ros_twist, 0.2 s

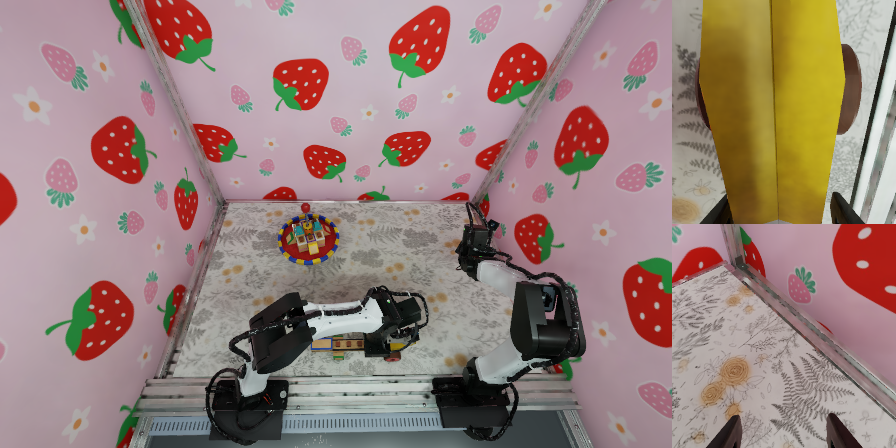R 412 -426 133, 61 -59 -53, -68 -74 5, 49. L 118 -41 65, 0 -4 -100, -100 0 0, 56. Camera -114 86 904, 63 -2 -78, -2 -100 2

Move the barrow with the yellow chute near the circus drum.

right_twist: {linear: {x: 0.000, y: 0.000, z: 0.000}, angular: {x: 0.00, y: 0.00, z: 0.00}}
right_gripper: {position: 0.050}
left_twist: {linear: {x: -0.001, y: -0.001, z: -0.027}, angular: {x: 0.00, y: 0.00, z: 0.00}}
left_gripper: {position: 0.057}
